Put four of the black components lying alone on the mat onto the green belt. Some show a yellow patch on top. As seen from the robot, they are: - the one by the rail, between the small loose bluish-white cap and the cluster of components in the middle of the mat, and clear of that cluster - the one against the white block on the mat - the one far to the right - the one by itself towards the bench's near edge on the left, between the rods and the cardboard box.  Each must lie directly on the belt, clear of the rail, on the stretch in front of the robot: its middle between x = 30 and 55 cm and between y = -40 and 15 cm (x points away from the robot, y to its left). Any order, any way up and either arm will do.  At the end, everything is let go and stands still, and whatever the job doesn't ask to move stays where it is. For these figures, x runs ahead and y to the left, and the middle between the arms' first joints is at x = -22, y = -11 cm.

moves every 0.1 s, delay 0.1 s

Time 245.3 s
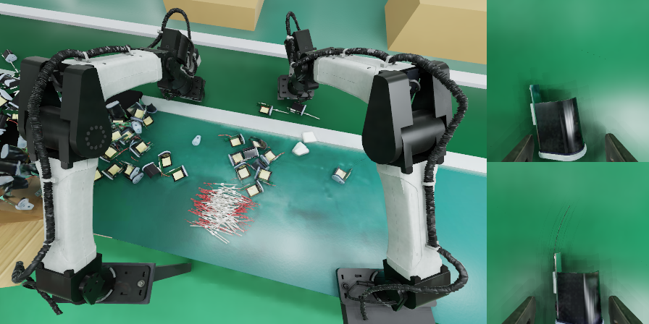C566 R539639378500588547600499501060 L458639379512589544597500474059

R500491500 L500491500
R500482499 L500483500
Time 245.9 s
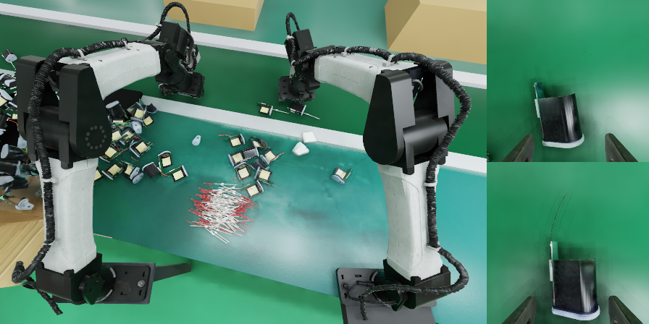C566 R540638375501590543600498501060 L458635378511590541596500474059

R509437463505511502500 L517446476501517501500
R508453471504510500500 L517453481502515500500
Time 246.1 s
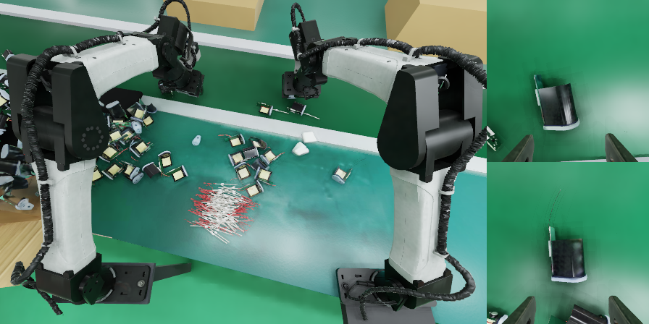C566 R542630371501590543600499498060 L459631376511591539595502469059

R508467470504511499500 L519461477501516499500
R507476465503512499500 L520468473501516499500
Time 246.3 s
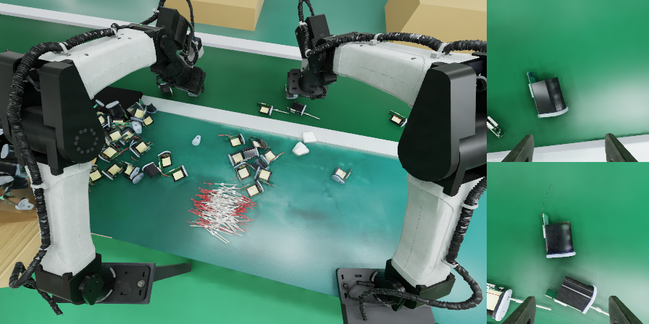C566 R543625366503590544600500494060 L461626374512591538593503463059

R509478457503513499500 L522470468500518499500
R505470473507511500500 L519472471500516499500
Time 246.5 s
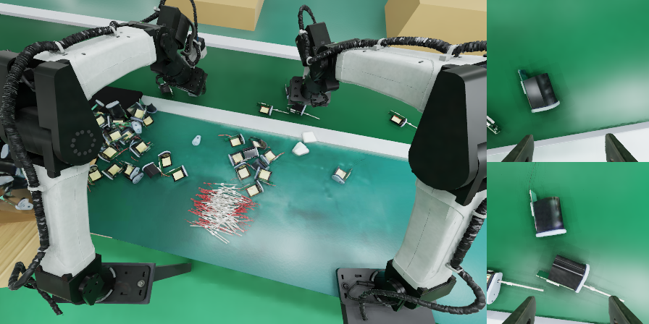C566 R545627358506592540599498490060 L463625371514592537590503457059

R506466477510512501500 L520474471500516498500
R507468475510513501500 L520478469500517499500
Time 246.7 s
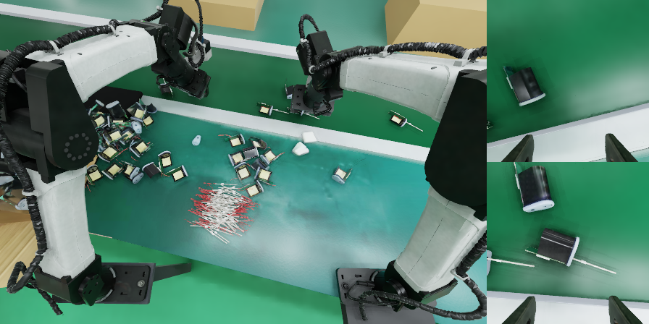C566 R547626352508592538599497486060 L466623367516592535587504451059

R509473465509514500500 L521480464499518499500
R506475475508511500500 L519479470500516498500
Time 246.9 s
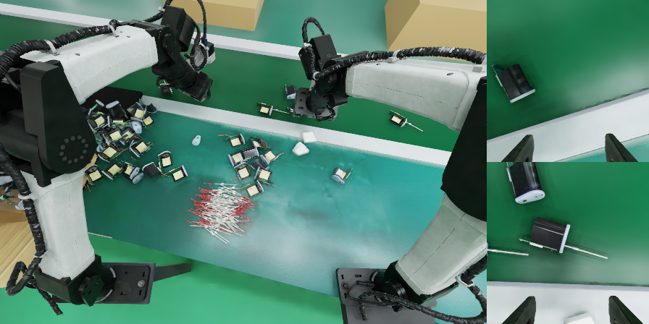C566 R548625346510592539598497481060 L468623364517593532584504446059

R506475476509511500500 L520479470500516498500
R508476474509512500500 L519479469500516498500
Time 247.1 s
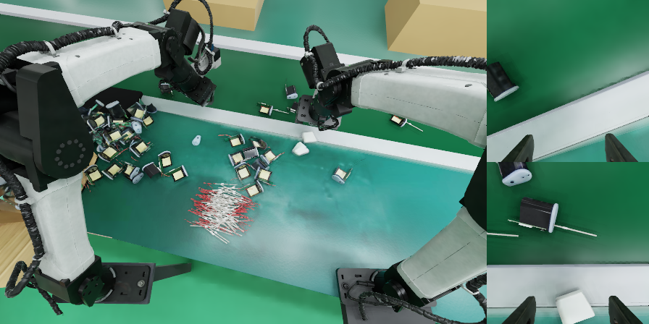C566 R549624341512591539597497477060 L471622360519594530580504440059

R511478463508514499500 L520481464499518499500
R508477473508512500500 L518481469500515498500
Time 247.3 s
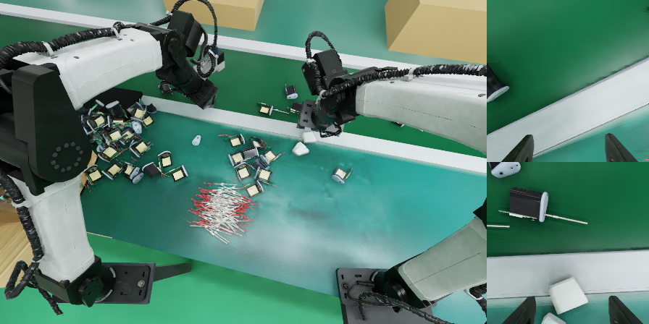C566 R551624335514591538596497473060 L473622357520594528576504435059

R509478474508512500500 L518482468500516498500
R511481470507513499500 L518482467499516498500
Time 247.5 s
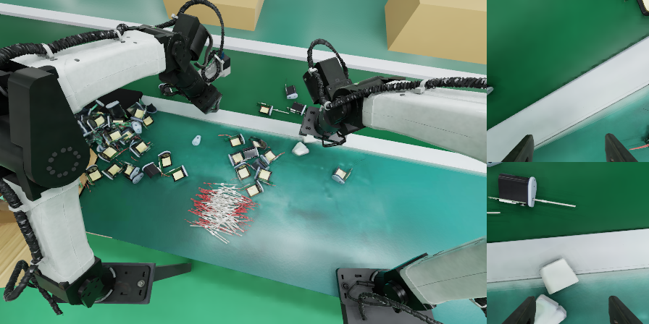C566 R552623331515591539595497470060 L475622354520594526572504431059

R513483460506514499500 L520482463499518498500
R510482469506512499500 L518482469499515498500
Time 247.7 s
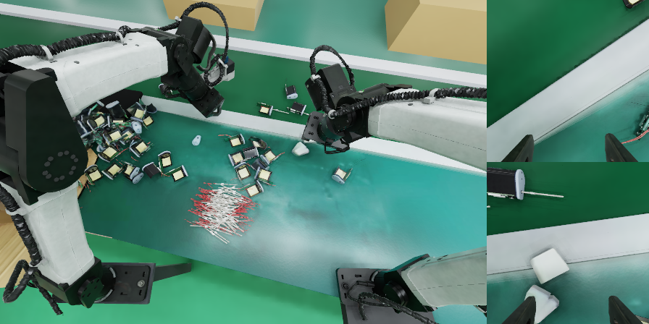C566 R553622325517590539593498464060 L478622350521595524566504425059

R512483468505512499500 L517483467499516498500
R515487464504513498500 L517485466498516498500
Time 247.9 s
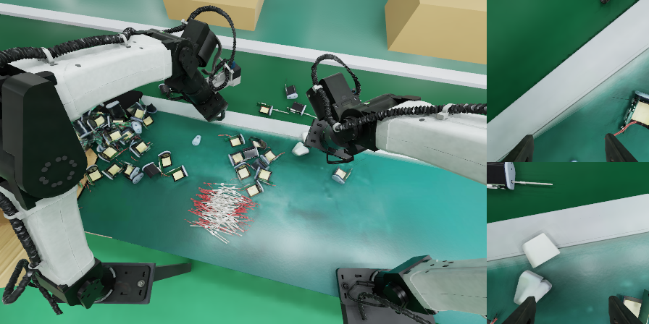C566 R554621320518590540592500460060 L481621346522595521561504421059

R517490454503514497500 L518486461498518498500
R515489463503512497500 L515486466498515498500
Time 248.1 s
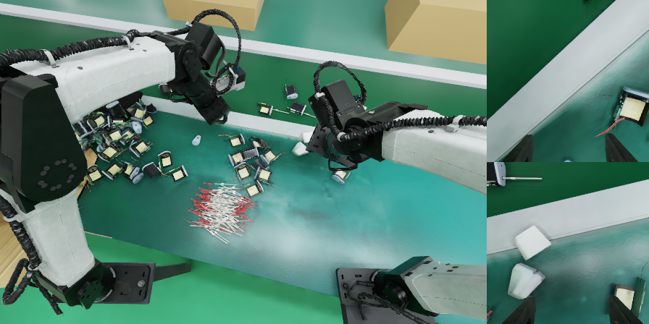C566 R555621315519590540590500456060 L483622343523596519556503417059

R515491466503512497500 L514487468498514498500
R515493469503511497500 L512488471499513498500
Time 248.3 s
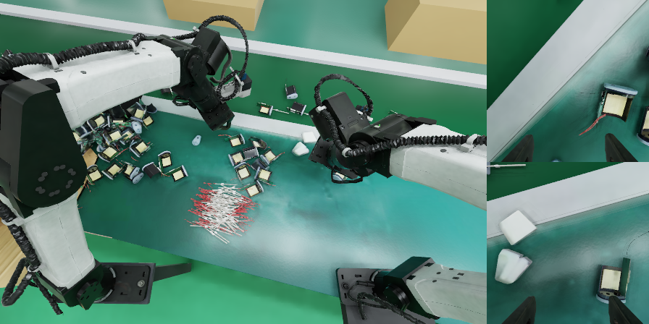C566 R557621309521590539588500452060 L486622339523596516550503413059

R515496467502510496500 L511489471498512498500
R514494471502509497500 L510489472498512497500
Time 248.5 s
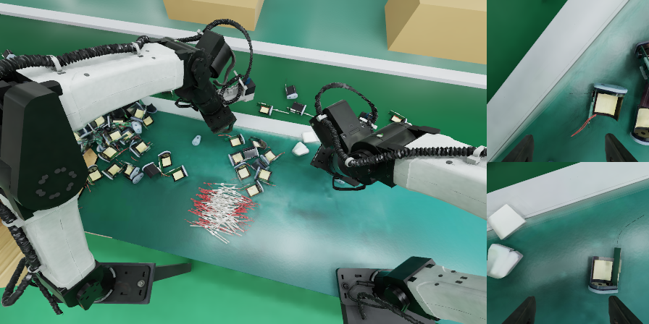C566 R557621306522589539586501449060 L487623337523596515547503412059

R514494477503509497500 L510487475499510497500
R513493481503507496500 L507487478499508497500
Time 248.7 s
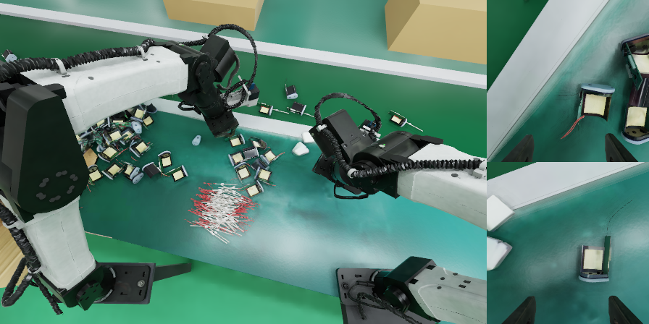C566 R558622302523590538585500447060 L489623335523596513542502409059

R511495485503506496500 L506488481499507496500
R510496487502505496500 L505489483499506496500
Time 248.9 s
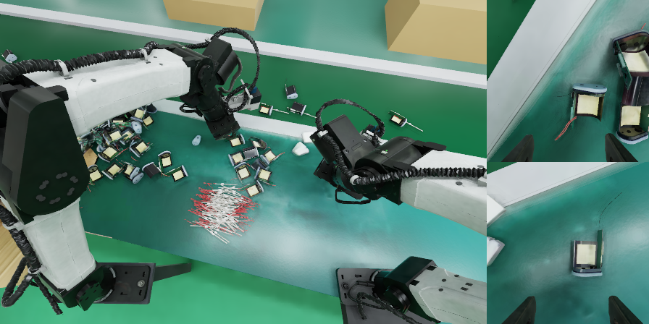C566 R559622299524589537583501444060 L490624333523597511539502408059

R511497488502504496500 L504491483499505496500
R510498489503503496500 L505491484500505496500
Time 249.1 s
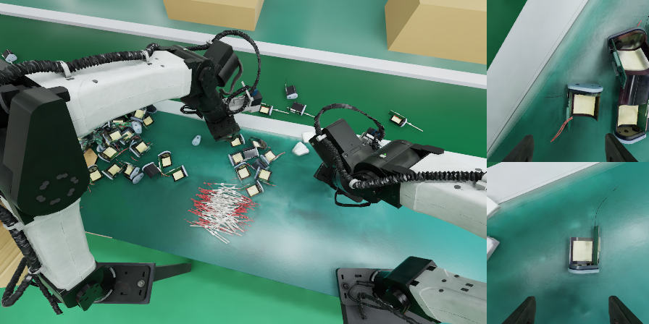C566 R560623298525590537582500443060 L490625332523597510538501408059

R509498490503503497500 L507491485500505496500
R507496493504503497500 L507489487501505495500
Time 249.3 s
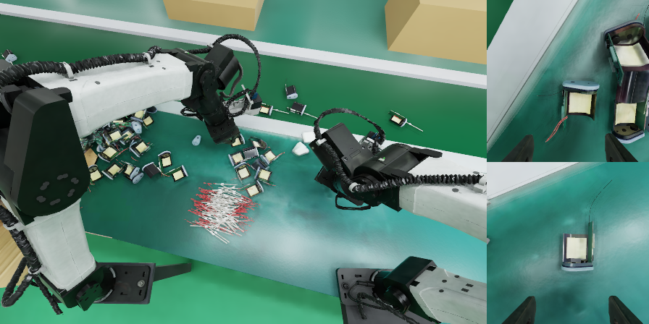C566 R561625296526590535582499443060 L490626330522597509537500407059

R506493497505503498500 L506487490502504495500
R505491499505502498500 L505487491502504495500
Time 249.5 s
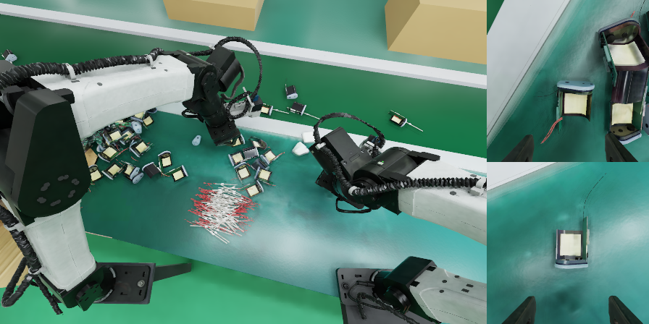C566 R561626294527590534582498442060 L490627329521597508536499407059

R505490500505502498500 L507484493502503494500
R505489501505502498500 L507483494503503494500
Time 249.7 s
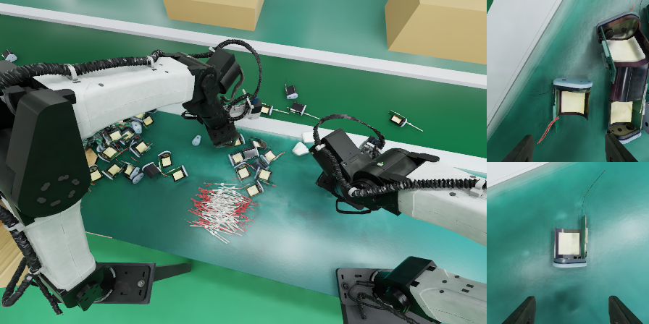C566 R561626294527590534582498442060 L489628328521598507536499407059

R505490501505502498500 L507483494503503494500
R505490501505502498500 L507483494503503494500
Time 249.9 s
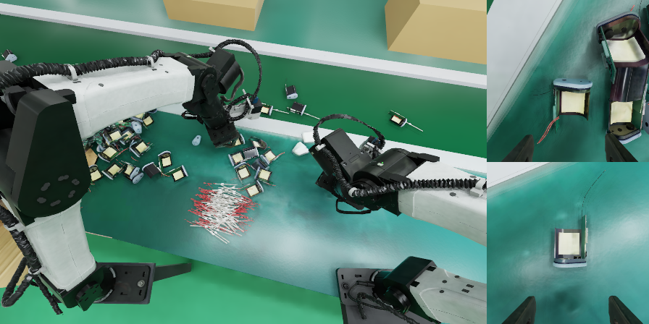C566 R561626294527590535582498442060 L489627328521597507536499407059

R504491500504502498500 L507484496503503494500
R503495499502501498500 L506488499502502496500
